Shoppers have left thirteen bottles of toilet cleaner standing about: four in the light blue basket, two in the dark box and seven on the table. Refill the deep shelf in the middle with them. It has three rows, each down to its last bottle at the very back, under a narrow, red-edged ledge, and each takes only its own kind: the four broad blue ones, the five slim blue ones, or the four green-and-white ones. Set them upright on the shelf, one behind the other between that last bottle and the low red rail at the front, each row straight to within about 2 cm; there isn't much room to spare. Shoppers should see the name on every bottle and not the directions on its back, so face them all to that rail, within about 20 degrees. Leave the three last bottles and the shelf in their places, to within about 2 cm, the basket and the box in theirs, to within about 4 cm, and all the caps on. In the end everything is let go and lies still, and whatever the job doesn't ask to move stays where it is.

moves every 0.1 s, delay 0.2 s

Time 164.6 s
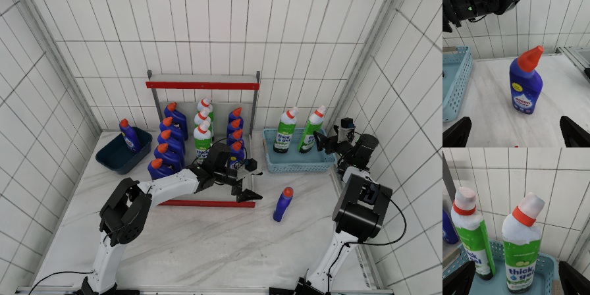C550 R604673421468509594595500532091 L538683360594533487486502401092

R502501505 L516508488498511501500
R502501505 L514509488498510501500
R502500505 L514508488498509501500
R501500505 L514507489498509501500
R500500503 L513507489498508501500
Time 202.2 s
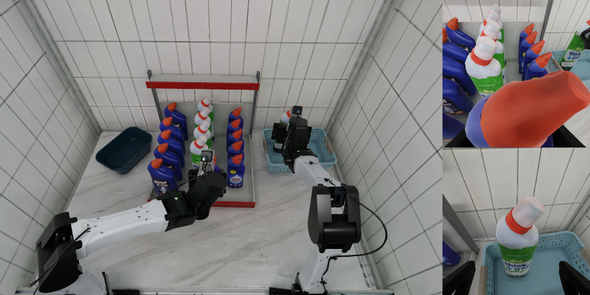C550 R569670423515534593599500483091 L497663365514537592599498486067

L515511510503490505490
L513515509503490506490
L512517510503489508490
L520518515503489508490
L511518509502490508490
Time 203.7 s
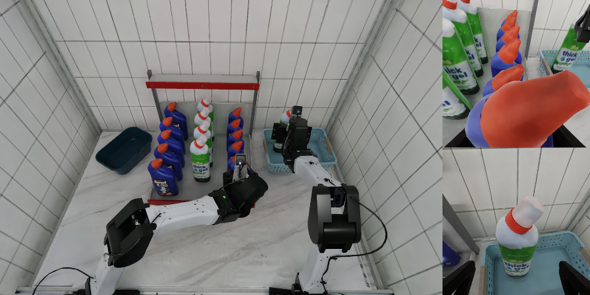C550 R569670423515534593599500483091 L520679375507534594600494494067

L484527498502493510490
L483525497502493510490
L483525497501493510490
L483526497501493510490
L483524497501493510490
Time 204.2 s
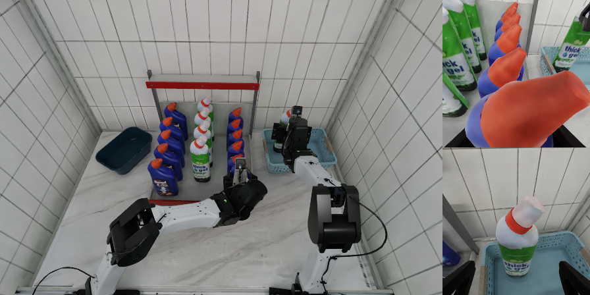C550 R569670423515534593599500483091 L521684375507533594600494494067

L482522497501493510490
L482520497501493510490
L482519496501493510490
L483517497501494509490
L487511498501495507490
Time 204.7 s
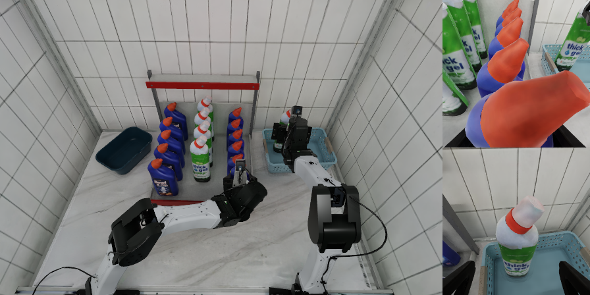C550 R569670423515534593599500483091 L519687375505533594600496496067

L491503499501496505490
L493502500500498504490
L495502500500499503490
L497502500
L498503500
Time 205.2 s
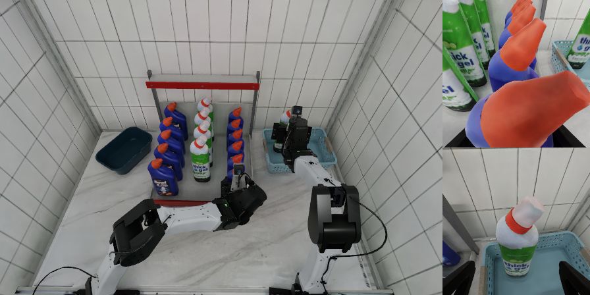C550 R569670423515534593599500483091 L517689375500532595600501500067

L499502500
L499503500
L499502500
L499502500
L499502499
L500502499
L500502499
L500502499
L500502499
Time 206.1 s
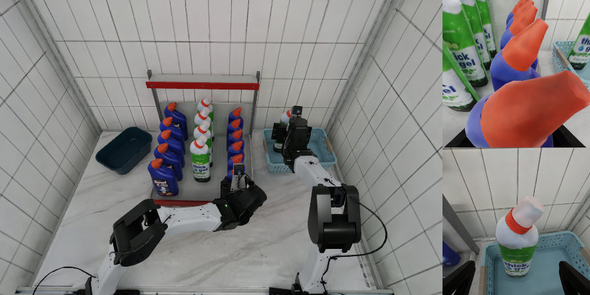C550 R569670423515534593599500483091 L516689375499531595600501501067

R502505511 L500502499499501501526
R503510523500499500500 L500502499499501502526
R505513530 L500502500499501501523
R505515530
R504511525 L501497489
R502506522 L502493477
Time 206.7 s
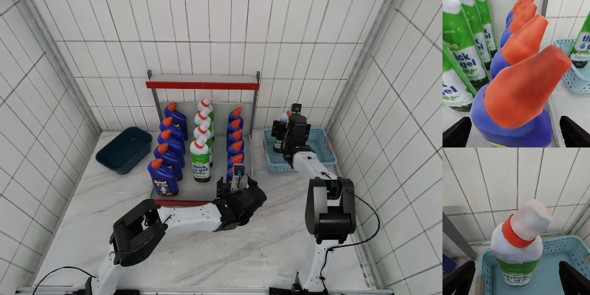C550 R571674431515535592599501483091 L516689374499532595600503500092

R501505517 L497487466
R501505514 L494479458500501497500
R501506509 L491478465501500496500
R501505505 L477481479501501496500
R501504502 L465487489501502496500
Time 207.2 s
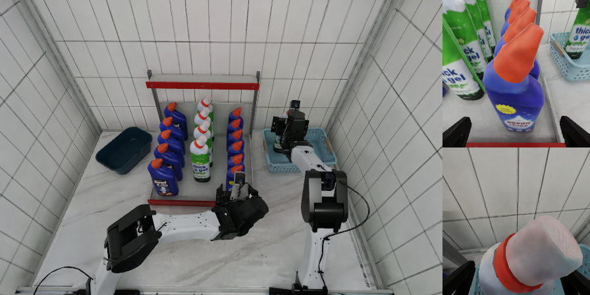C550 R571676439515533593599501484091 L515687362502533594600506496092

R500503501 L457490493501504496500
R500503501 L474487500501504494500
R500504500499499500496 L479484503501506493494
R500504500 L478487503501508493494
R500504500 L467491501500509495500
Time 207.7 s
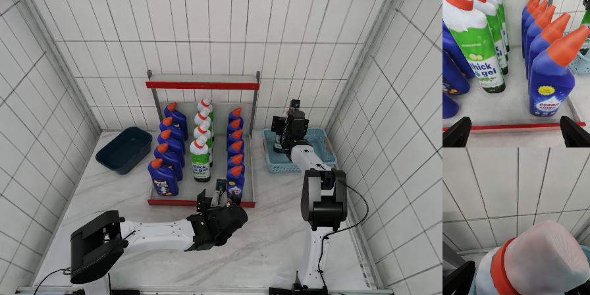C550 R571676439515534593599501484090 L500683358504532595600506494090

R500503500 L479489503501507494500
R500502500 L482485504501508494500
L480488502501510494500
L469491501500511496500
L479489502501509495500
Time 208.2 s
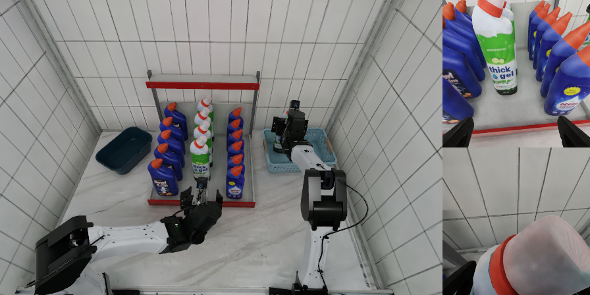C550 R571677439514534593599501485088 L485682358510533594599506488086

R500500500500500500494 L483487502501510495500
R500500500500500500494 L481490501501511495500
L470492500500511496500
L481490501501510496500
R500499500500500500460 L484489500501511496500
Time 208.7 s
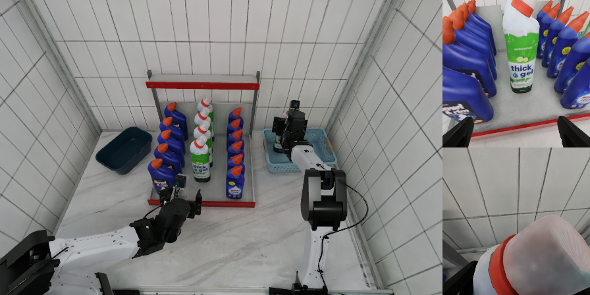C550 R571677439514534593599501485083 L469680358516533593598505482086

R500500500500500500460 L481493500501513497500
R500500500500500500460 L470494499500513498500
R500500500500500500460 L481493498500511497500
R500500500500500500460 L485493497500513498500
L482499496499514500500
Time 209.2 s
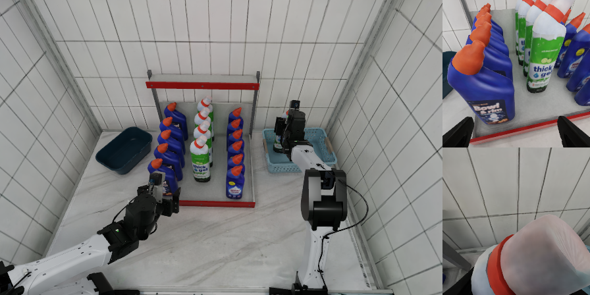C550 R571677439514534593599501485066 L454676359521530593597502478086

L472500497498514500500
L471496495499515499500
L476496494499518499500
L486500493498518499500
R500488500 L488500492498519499500
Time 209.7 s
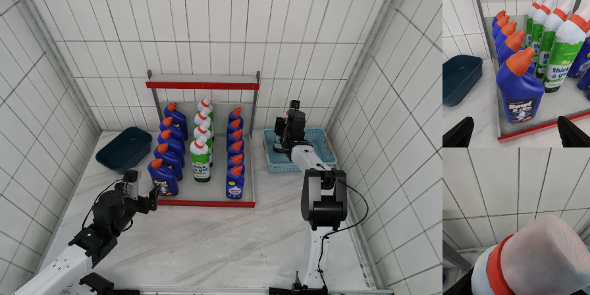C550 R571677439514534593599501485066 L437673360525529592596502473086

R500476500 L487499492498520499500
R500461499 L493496494500516498500
R500447499 L507491495502515498500
R500443500505501500490 L519488496503514498500
R500430502510501500490 L515487498503510498500
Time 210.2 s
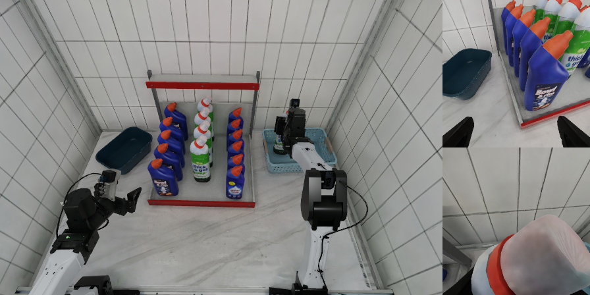C550 R571677438513543589599500485066 L426676358533534588593501464086

R500421505514501499490 L511487500503508498500
R501421507517501499490 L509486501503506498500
R501426508519501499490 L507487502503505498500
R502427507519501499490 L505490501503503499500
R501427506518501500490 L502495501
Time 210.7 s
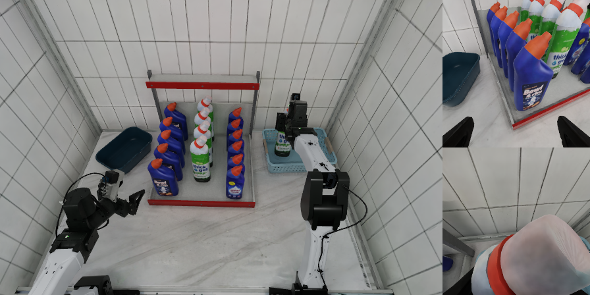C550 R571672437513549586599499486066 L429674358541532585590500457086

R501425507519501499490 L501497501
R501426508521501499490 L499497502
R501426508521501499490 L499498502
R501426507520501499490 L499498501
R501426507521501499490
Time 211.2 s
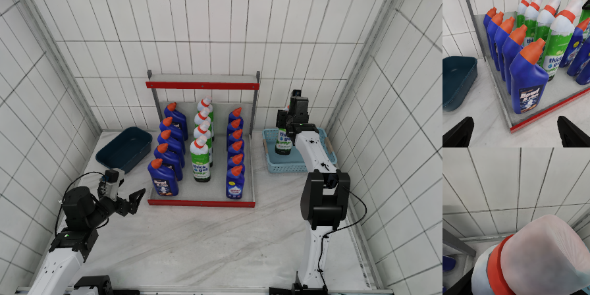C550 R571670437513551585599499486066 L430673358542531585590500455086

R501427508522501499490
R501428507521501499490
R501426507521501499490
R501426507521501499490
R501428508521501499490
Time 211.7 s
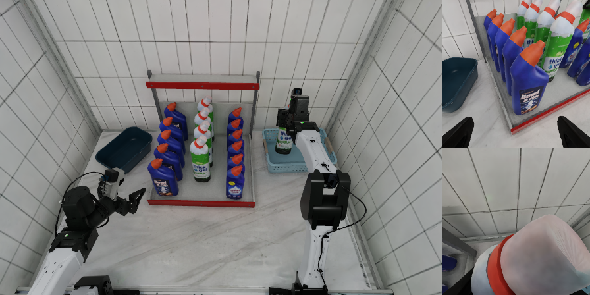C550 R571668437513552585599499486066 L430673358542531585590500455086

R501429507521501499490
R501429507520501500490
R501428507520501500490
R501427507521501499490
R500430506521501499490
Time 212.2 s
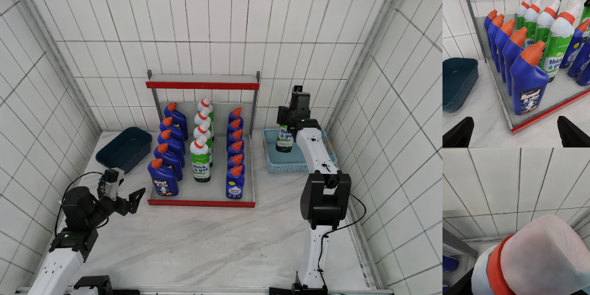C550 R571665437513551585599499486066 L430673358542531585590501456086

R501433506520501500490
R501434506520501499490
R501433506521501499490
R501434507521501499490
R501434507521501500490
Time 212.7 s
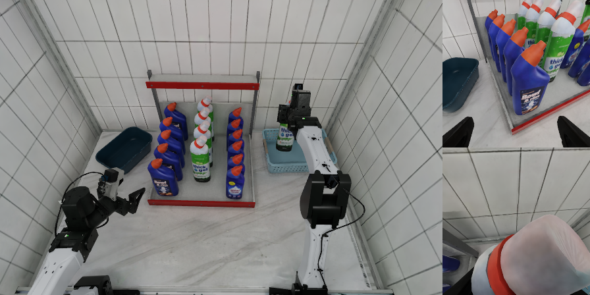C550 R571663437513552585599499486066 L430673358542531586590501456086

R501436506521501500490
R501442505519501499490
R502452504516501500490
R502458501514501500490
R501463501512501500490
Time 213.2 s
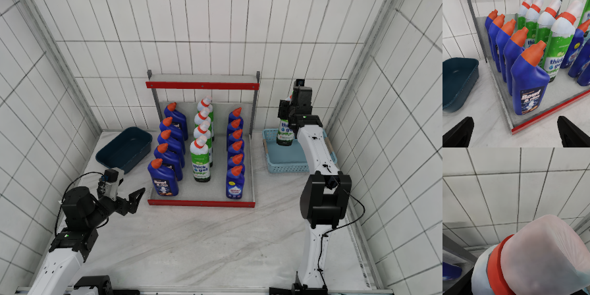C550 R571657439514545588599499485066 L430673358542531586590501456086

R500469501510500500490
R500481502507500500490
R500495503503500500490
R499505503
R500509502
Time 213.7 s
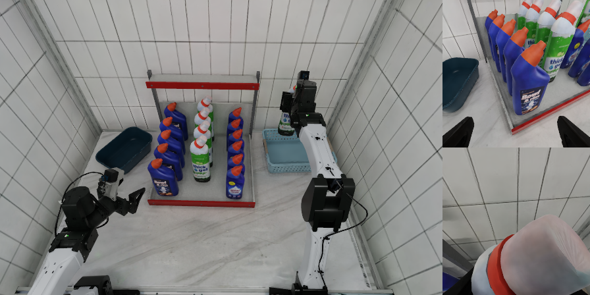C550 R572645439514534593599501485066 L430673358542531586590501456086

R500510501
R500510501
R500510501
R500509501
R500509501
R499509501
R500509501
R495503488
R491497475497499500490
R491494474
R486481466
R483471460503498500490
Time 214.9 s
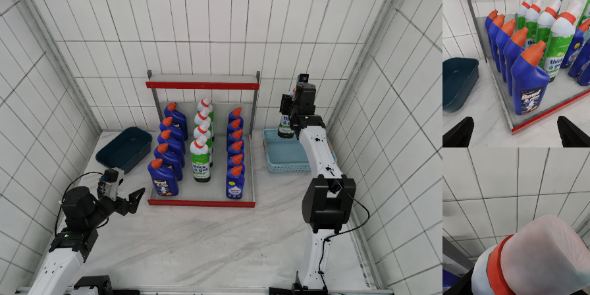C550 R571650435514539591599500484066 L430673358542531586590501456086

R480472452503497500490
R486476466504498500490
R487481467503499500490
R487488467502499500490
R484495459
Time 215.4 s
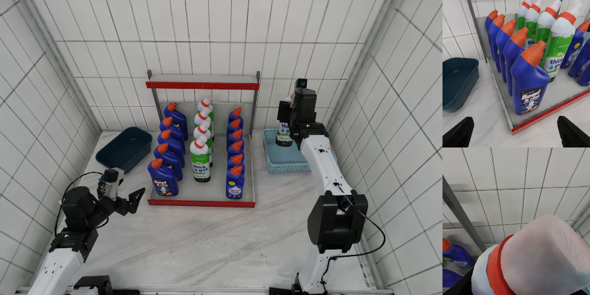C550 R565642422511537592599500488066 L430673358542531586590501456086

R487495469
R486491468500499501490
R487492466
R485497457498500501490
R488500467
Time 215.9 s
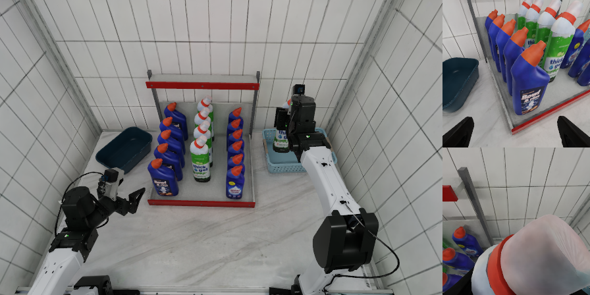C550 R560640409510537592599499490066 L430673358542531586590501456086

R487501467497499500490
R487504466497500500490
R485509458495500500490
R488509468495500500490
R487508468496500500490
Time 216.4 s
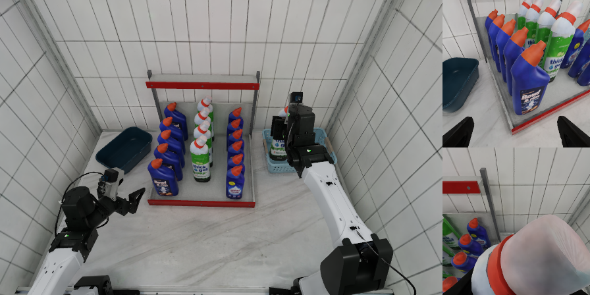C550 R553638395507537593600499492066 L430673358542531586590501456086

R487509467496501500490
R483513461494501499490
R488512470494501500490
R488512471495502500490
R487514470494503499490
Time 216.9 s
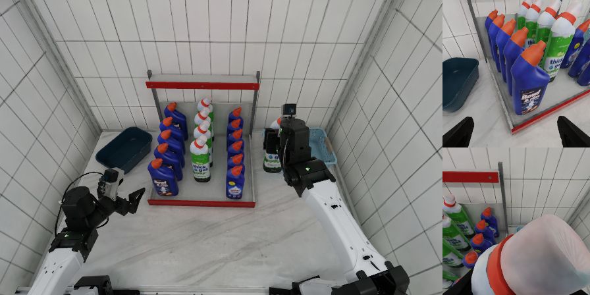C550 R545636382503537593600500497066 L430673358542531586590501456086

R482518464493503498490
R487517472493502499490
R487518474494503499490
R486519474494504498490
R480520470493505497490
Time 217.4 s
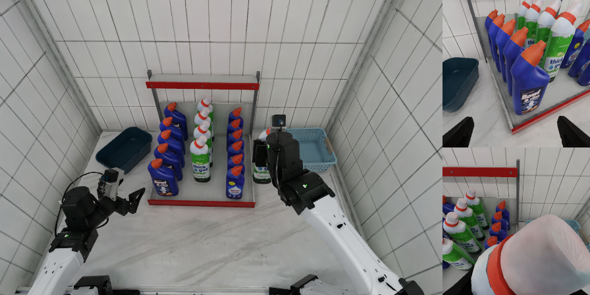C550 R536635371499537593600502500066 L430673358542531586590501456086

R485519477493503497490
R486519481494505497490
R485517482495507497490
R478517480496507496490
R482516486496505496490
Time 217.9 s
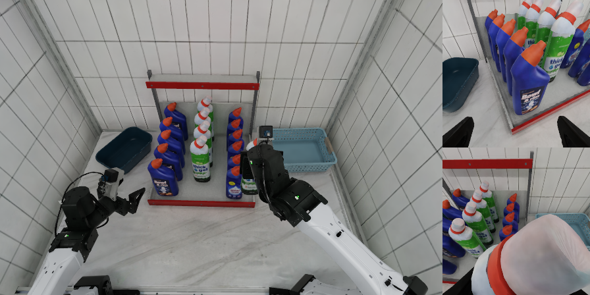C550 R526637362497539592600503501066 L430673358542531586590501456086

R481516494496506496490
R479514498497508496490
R472514499498508495490
R479513498499506496490
R481515504499506496490
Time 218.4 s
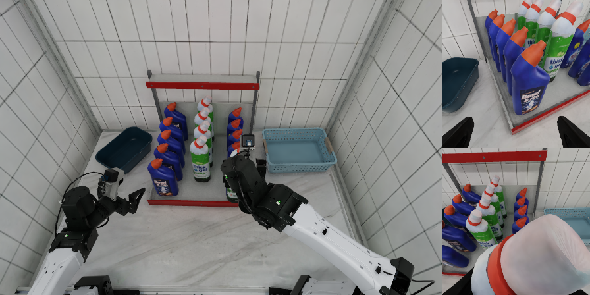C550 R511640358495541591600505503066 L430673358542531586590501456086

R482515510501507495490
R473515515502507495490
R479512512502506495490
R478512515502504496490
R480511519503504497490
